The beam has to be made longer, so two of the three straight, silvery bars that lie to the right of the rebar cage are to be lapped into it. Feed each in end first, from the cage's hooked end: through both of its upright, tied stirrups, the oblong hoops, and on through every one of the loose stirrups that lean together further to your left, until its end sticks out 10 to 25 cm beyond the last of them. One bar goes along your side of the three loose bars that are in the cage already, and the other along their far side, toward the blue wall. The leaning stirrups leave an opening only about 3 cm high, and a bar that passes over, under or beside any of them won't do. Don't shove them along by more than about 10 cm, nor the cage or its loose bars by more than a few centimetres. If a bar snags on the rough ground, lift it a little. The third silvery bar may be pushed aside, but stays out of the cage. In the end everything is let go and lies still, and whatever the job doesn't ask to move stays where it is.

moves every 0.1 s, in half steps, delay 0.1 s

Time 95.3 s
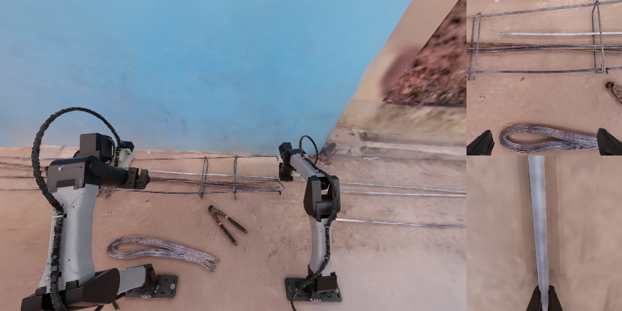C549 R574706385511598516490517402008 L415633336500588548600502496093

hold
hold
hold
R502496500500500500540
R502494500500500500540
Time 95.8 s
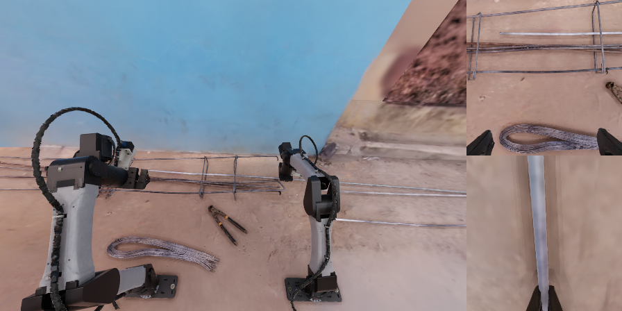C549 R572706384508599515484516403019 L415633336500588548600502496093

R528468500500490492537
R558444501501480484511
R604446498500474472506
R642458494498474462500
R666468489495472454500
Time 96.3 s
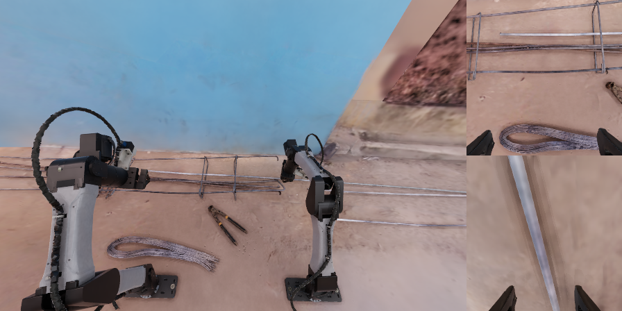C549 R579702384505599513472514405056 L415633336500588548600502496093

R676472488495468448500
R676470490495466444500
R674470492493464442500
R676472492491464442500
R678472494491464442500
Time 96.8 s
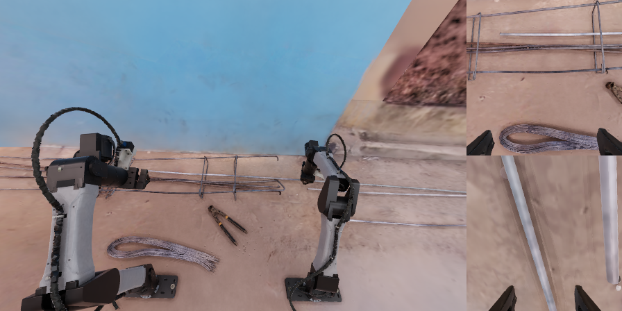C549 R608701381519598510471515405056 L415633336500588548600502496093

R680474496489466443500
R680478498487466441500
R680484498483468441500
R678496494479468441500
R680502490473470443500
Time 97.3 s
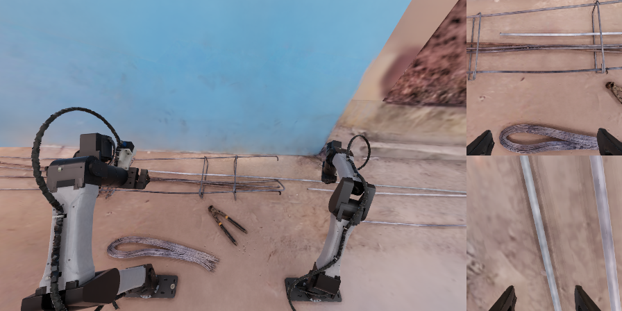C549 R637698380535593512474523406056 L415633336500588548600502496093

R680500488471472444500
R680494490471472444500
R678490488471474444500
R676490486469476444500
R676490486467478444500
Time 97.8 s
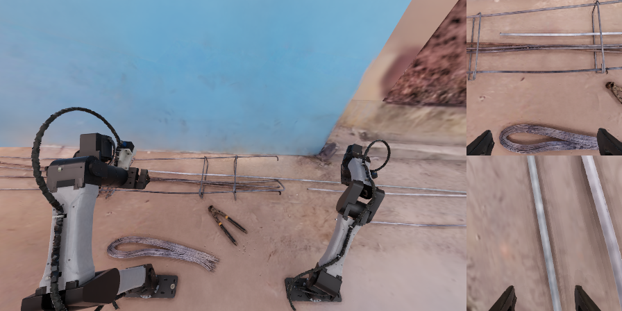C549 R666699379551586511477526406056 L415633336500588548600502496093

R655498485465478450500
R633506485466478458500
R587512485464478466500
R553512487464480472500
R533512488467480474500
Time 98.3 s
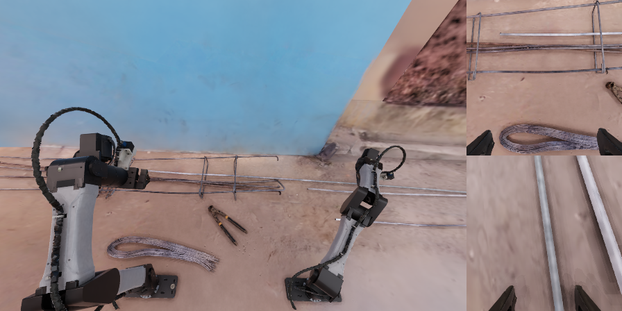C549 R686703377559580510480526406056 L415633336500588548600502496093

R528510492469480474500
R528508492469482474500
R525504489469482476500
R521504487467482478500
R521504487467482480500
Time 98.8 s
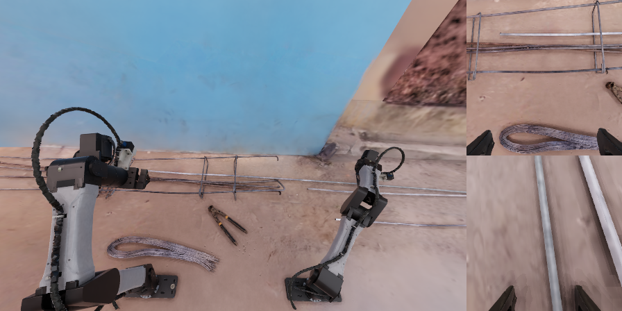C549 R687704378561578511482527406056 L415633336500588548600502496093

R519504485467482480500
R519504485467482480500
R519504485469484480500
R515504483469484484500
R511504483471486488500
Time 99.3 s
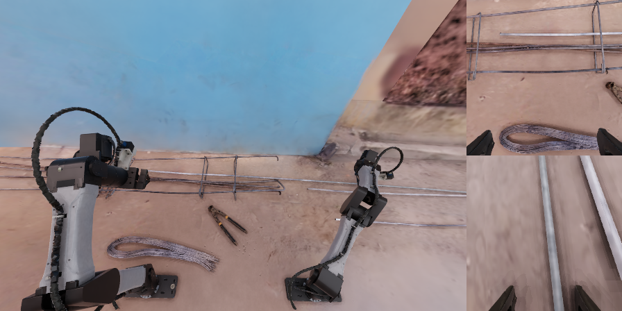C549 R688703379565575510484526405056 L415633336500588548600502496093

R509504483473486491500
R505504486478488495500
R503502490482488495500
R502502494486490497500
R502500498490492499500
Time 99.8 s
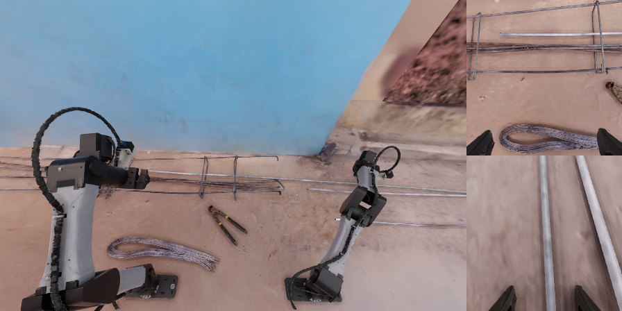C549 R689704377568573506490517402056 L415633336500588548600502496093

R498500500496494502500
hold
hold
hold
R500510502502500502460
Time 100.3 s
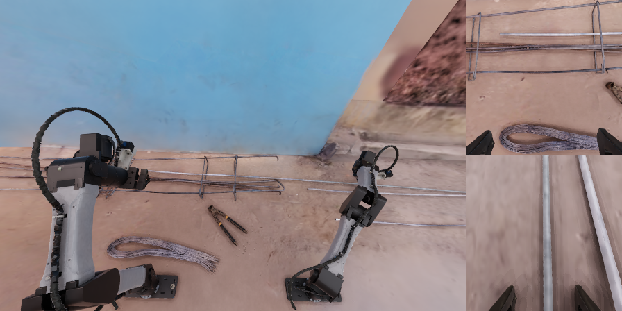C549 R689704377568573505492514401056 L415633336500588548600502496093

R502522500502498502460
R500524500502498500462
R500520502504498500483
R498516504504498502494
R496516504504498504493
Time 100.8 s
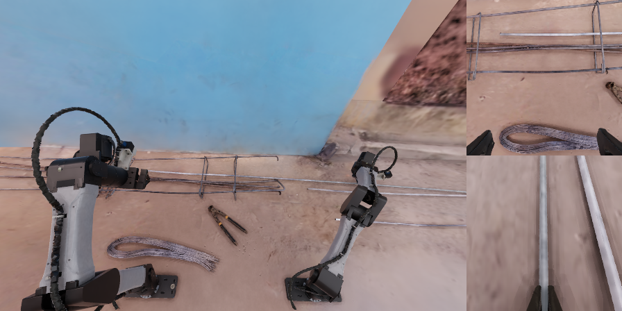C549 R689705376569572505492514401008 L415633336500588548600502496093

R496514504502498504493
R496512504
R494490502
R492468502
R472460504503496510493
R452452507503496518493
R431454512507496524493
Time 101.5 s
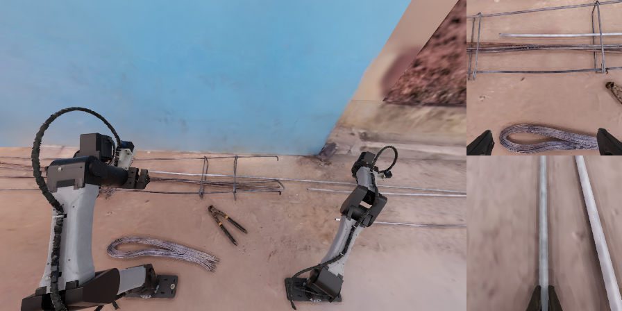C549 R688705375567574503492511401008 L415633336500588548600502496093

R413454515510496528493
R401456521514496529494
R391454522518498533493
R385454522518496535494
R383456522518496535494
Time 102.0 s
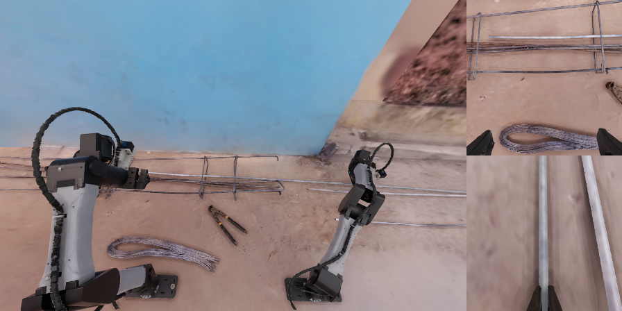C549 R675705376557582502493508401008 L415633336500588548600502496093

R383456522518496535494
R383456522520496535494
R381456525520496535494
R377456523520496535493
R377458525518496537494
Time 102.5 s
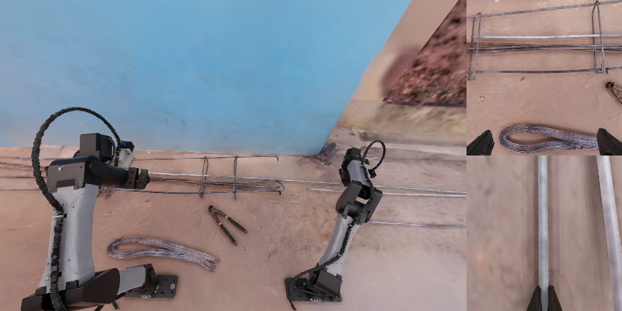C549 R660706377546589504493508401008 L415633336500588548600502496093

R375458523518496537494
R373458523518496539494
R371458521518496539494
R369460521518496541494
R369460521518496541494
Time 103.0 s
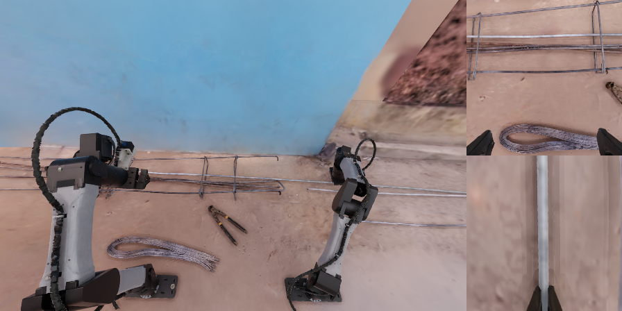C549 R644706378535593506493509401008 L415633336500588548600502496093

R369460519518496541494
R367460517516496543494
R365460517516496543494
R361462518516496543494
R349462518514498537494
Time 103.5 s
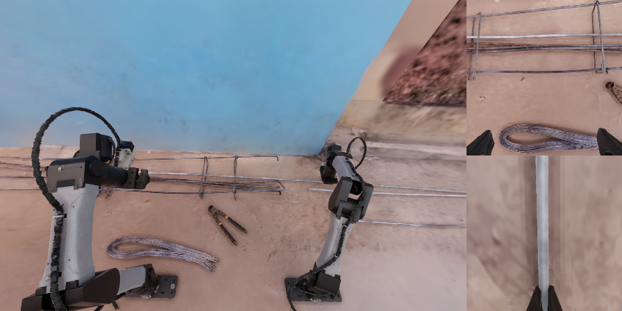C549 R629706380524597509493511401008 L415633336500588548600502496093

R339462519514500533494
R329464521514500529494
R327464519516502527493
R333464519515502525494
R339466519513502523493
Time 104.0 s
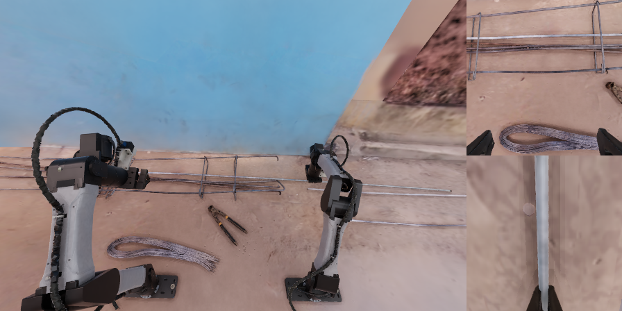C549 R606706381519598510494511401008 L415633336500588548600502496093

R343466521513504521493
R345468517513504519493
R359470514511504519493
R372474511509504518493
R402486507509506518493
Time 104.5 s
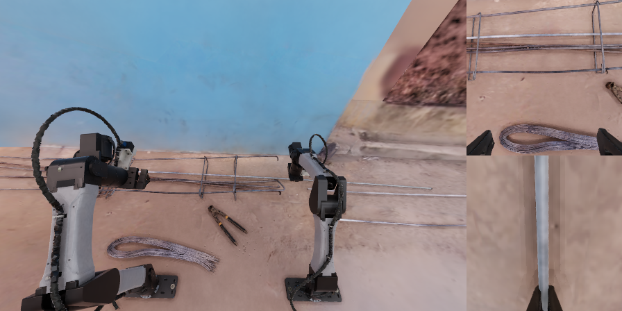C549 R584706383518598512494514401008 L415633336500588548600502496093

R428500508509504516493
R450500509507504516493
R458500506507504516493
R458498506507504516493
R458500506507504516493
R458498506507504516493
R458500506507504516493
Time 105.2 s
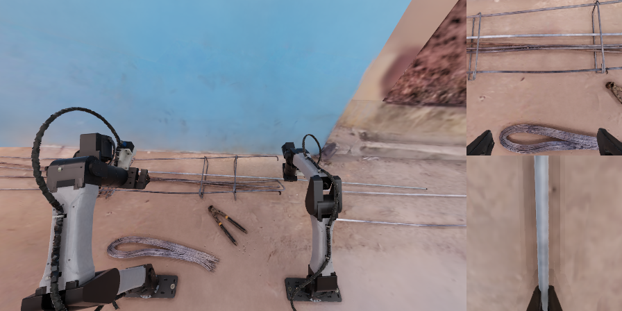C549 R580706383517598513494514401008 L415633336500588548600502496093

R458500506505504516493
R460500506505504516494
R462500506505504516494
R462500506503504514494
R466500506503504514494
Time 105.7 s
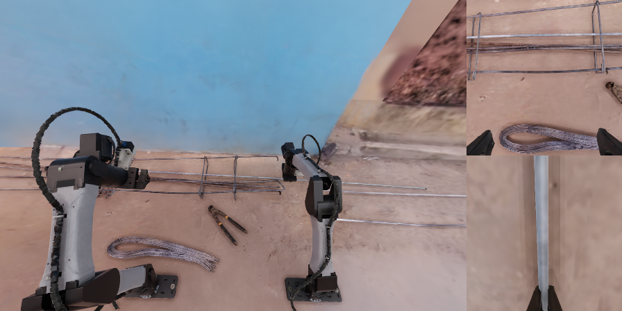C549 R579706384517598514494515401008 L415633336500588548600502496093

R470500504503504514494
R476500503503504514494
R484500503501504512494
R486500503501504512494
R486500503501504512494
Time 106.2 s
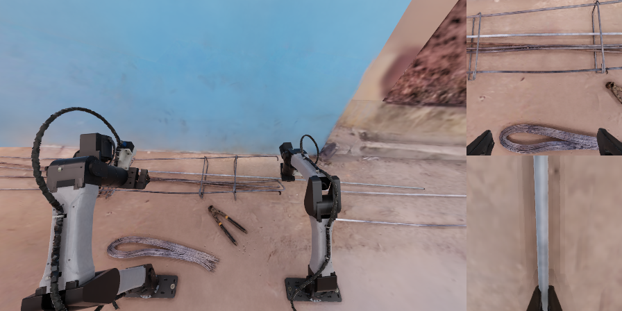C549 R577706384516598515493516402008 L415633336500588548600502496093

R486500503501504512494
R488500503501504510494
R492500502500502508493
R496500500
hold
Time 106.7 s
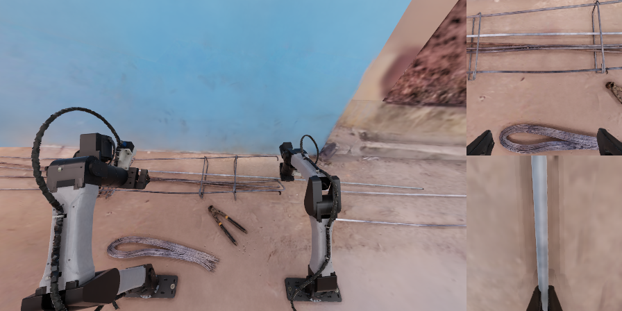C549 R575706384511598515492516402008 L415633336500588548600502496093

hold
R506500500
R506500500
R506500500
R506500500
R506500500
R506500500
R506500500
R504498500500502498540
R504494500500502498540
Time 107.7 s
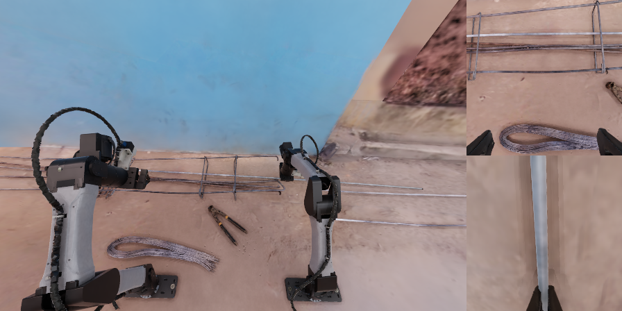C549 R573706384507599515488516402018 L415633336500588548600502496093

R520460499500496492538
R548428495499490480511
R576408490496486472506
R605402480494486466500
R650428464491486454500
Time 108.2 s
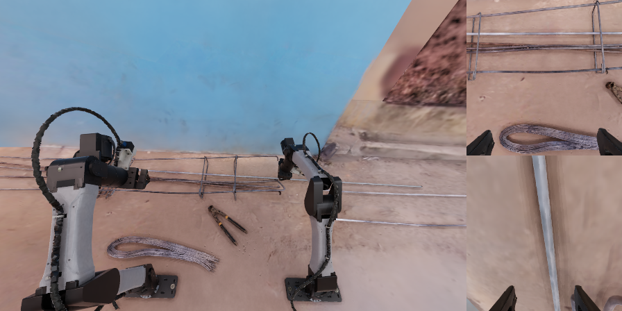C549 R571698387500598518482518403056 L415633336500588548600502496093

R683450448487484447500
R699462441487482439500
R703464443486480435500
R699460447486478433500
R700458453488478431500
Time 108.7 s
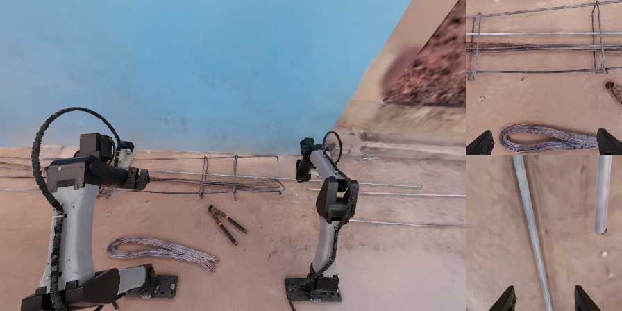C549 R598697379512599512480514403056 L415633336500588548600502496093

R700454453488478431500
R702452451486478431500
R702448451484478431500
R700446451482480431500
R698444449480480429500
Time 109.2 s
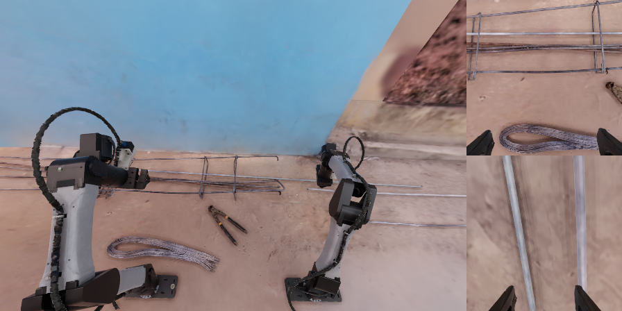C549 R627698374529595512484517403056 L415633336500588548600502496093

R697444447478482429500
R695442447476482431500
R695440447474484431500
R696446451473486437500
R694458451471488444500
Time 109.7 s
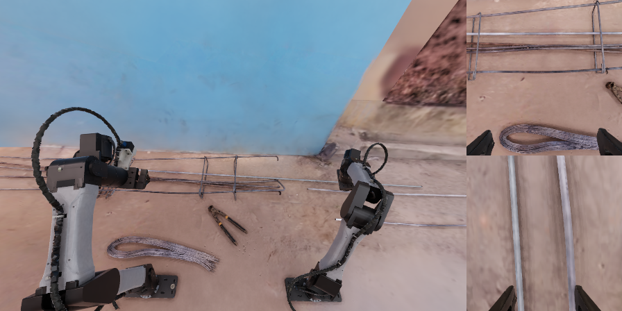C549 R656696369548587514490521403056 L415633336500588548600502496093

R692472457469490454500
R690484462468490460500
R684490464466490466500
R674494464466490472500
R642508464467490476500
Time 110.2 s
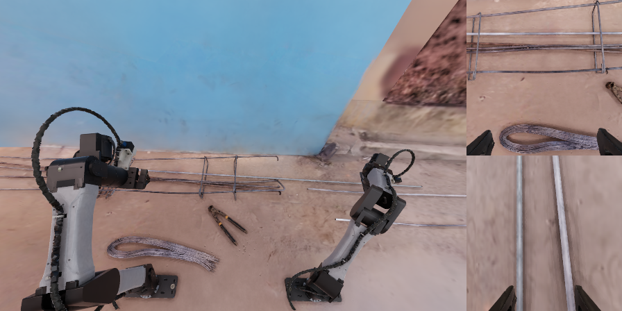C549 R689697368558580515492524403056 L415633336500588548600502496093

R608524458465490482500
R562530453461492486500
R538524456461492486500
R522516459463492484500
R522510461465494482500
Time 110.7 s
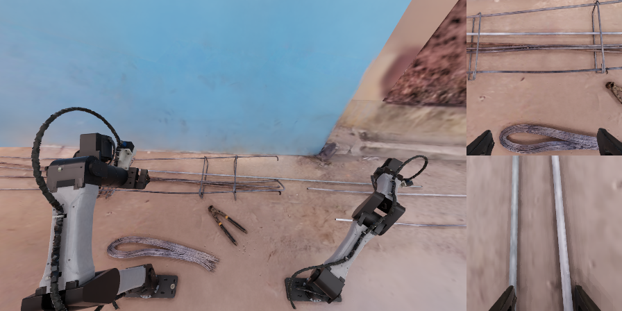C549 R701703367558580516494524403056 L415633336500588548600502496093

R522508461465494482500
R520508457465496486500
R516508455463496488500
R516508455463496488500
R516508455463496488500
R516508455463496488500
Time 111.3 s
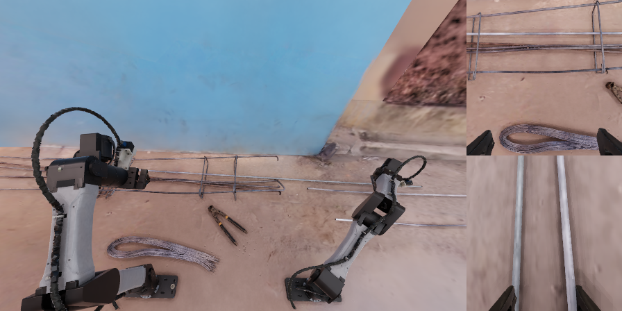C549 R701702368560578517495524403056 L415633336500588548600502496093

R516508455465498488500
R516506457467500488500
R514506461471500490500
R512504469477502489500
R511502477483502491500
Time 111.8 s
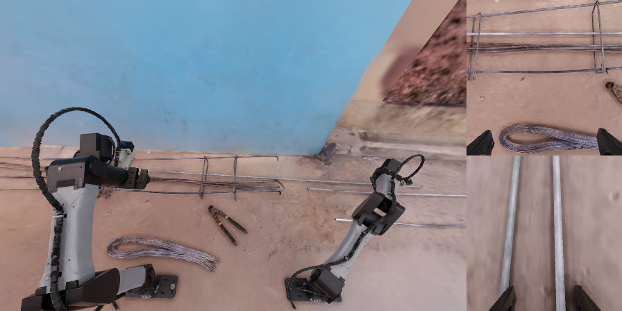C549 R702703365562578510499514401056 L415633336500588548600502496093

R509502485492504494500
R506500492
R504500498
hold
hold
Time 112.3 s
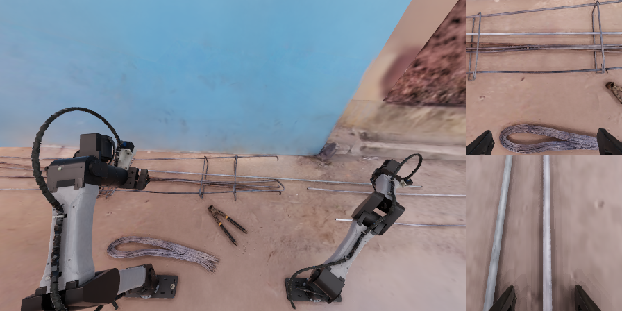C549 R703703363564577506498509400056 L415633336500588548600502496093

hold
hold
R500510502502500500460
R500520500502500500460
R500520500502500500462
R496518504504498502483
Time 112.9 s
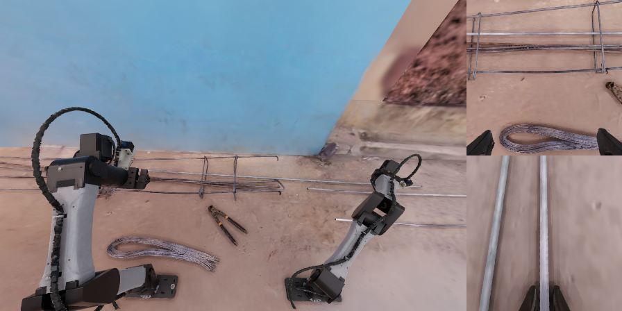C549 R704704362566575504497508400008 L415633336500588548600502496093

R490516503502496506493
R488516503502498506493
R488514503502498506493
R488512503502498506493
R484492501502498506493
R480470497500498506493
R455468486503494522493
R430464474506492536493
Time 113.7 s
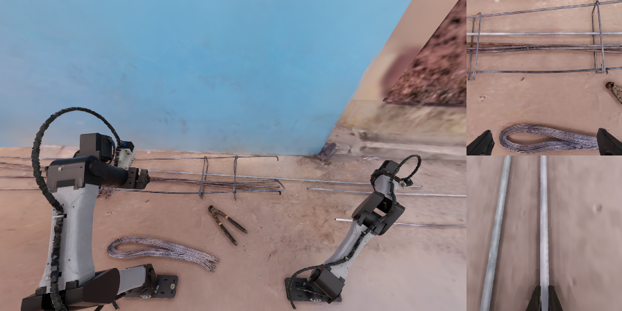C549 R704704362566575505497509400009 L415633336500588548600502496093

R402462463509490550493
R383462454511490559493
R373462457514490565493
R370460459518492567493
R368458461520492567493
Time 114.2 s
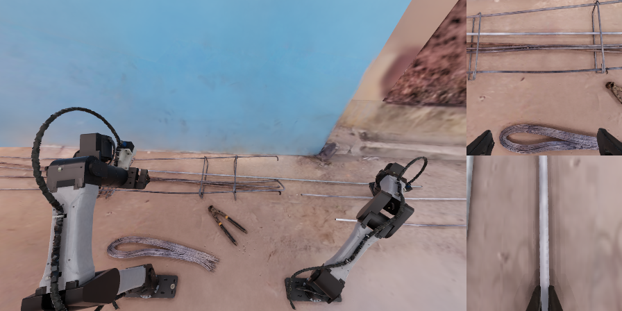C549 R690704354544590506499507400008 L415633336500588548600502496093

R362456461520492569493
R354456470521494563493
R349456478523494557493
R337456495524498543493
R334456509528500531493
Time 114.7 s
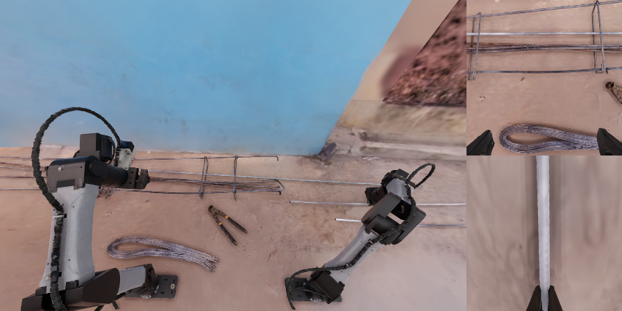C549 R670704345516598512500512401008 L415633336500588548600502496093

R333456531531504520493
R335456551537506514494
R341456563541506512493
R347456564541506510494
R351456564540506508494
